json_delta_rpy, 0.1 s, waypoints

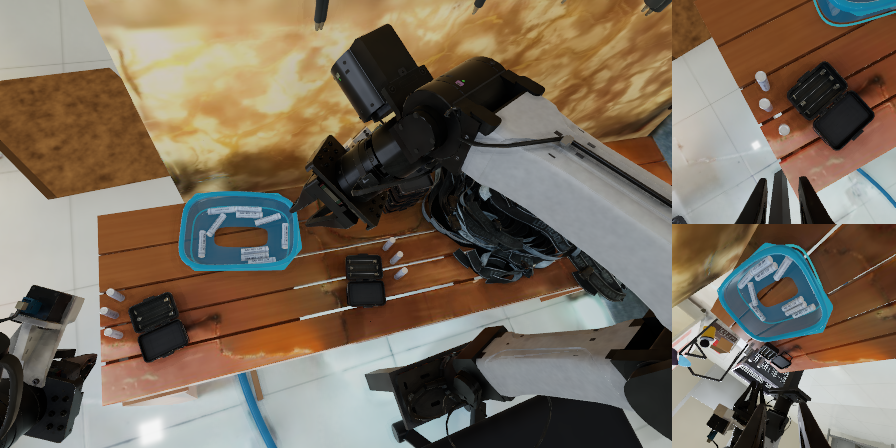R 267 -124 178, 6 54 -84, -71 -56 -42, 25. L 187 183 84, 41 -26 -87, -54 -84 1, 24. Camera 89 -30 615, 32 -26 -91, -32 -93 16

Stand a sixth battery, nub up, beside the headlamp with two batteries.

{"right": {"position": {"x": 0.0, "y": -0.4, "z": -0.1}, "rotation": {"roll": -0.1, "pitch": -0.7, "yaw": 0.6}}, "left": {"position": {"x": 7.5, "y": -5.7, "z": 19.7}, "rotation": {"roll": -1.6, "pitch": -2.8, "yaw": -0.1}, "grip": 0.26}}
